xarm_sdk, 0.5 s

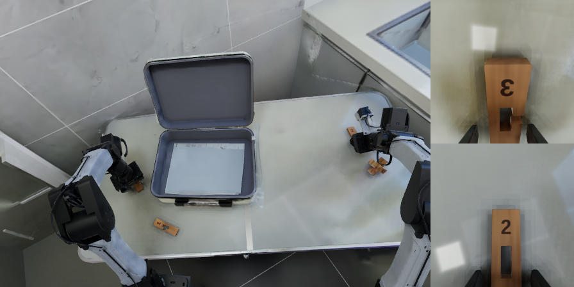R 533 -368 15, 53 13 -84, 25 -97 1, 45. L 328 449 29, -2 -1 -100, 66 -76 -1, 45. Camera 18 -3 874, 50 17 -85, 9 -99 -14
right.set_servo_cartesian([532.5, -368.4, 14.8, 179.3, -33.4, 14.9])
right.set_gripper_position(401)
left.set_servo_cartesian([328.0, 449.0, 29.0, -179.7, 1.4, 41.0])
left.set_gripper_position(404)

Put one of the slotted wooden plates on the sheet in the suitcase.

right.set_servo_cartesian([532.7, -368.4, 14.8, 179.3, -33.4, 14.9])
right.set_gripper_position(110)
left.set_servo_cartesian([330.8, 450.0, 30.0, -179.9, 0.9, 40.6])
left.set_gripper_position(112)
